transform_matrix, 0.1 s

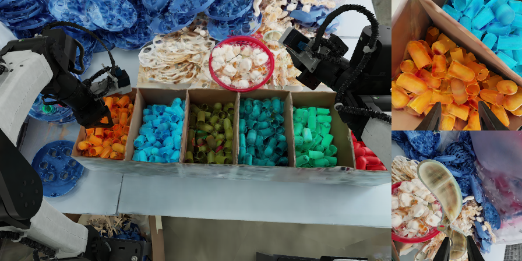R 463 -155 280, 77 52 -37, 62 -51 59, 21. L 320 280 155, -2 -24 -97, -79 -59 17, 45. Camera 60 1 777, 36 7 -93, 9 -99 -4
right matrix: -0.123 0.624 0.772 0.463 0.686 -0.508 0.521 -0.155 0.717 0.594 -0.366 0.280; gripper: 0.021
left matrix: 0.617 -0.787 -0.023 0.320 -0.767 -0.594 -0.244 0.280 0.178 0.168 -0.969 0.155; gripper: 0.045

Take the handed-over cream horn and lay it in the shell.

right matrix: -0.254 0.562 0.787 0.453 0.662 -0.492 0.565 -0.142 0.705 0.664 -0.247 0.303; gripper: 0.017
left matrix: 0.689 -0.724 0.042 0.317 -0.657 -0.648 -0.385 0.262 0.305 0.237 -0.922 0.203; gripper: 0.046
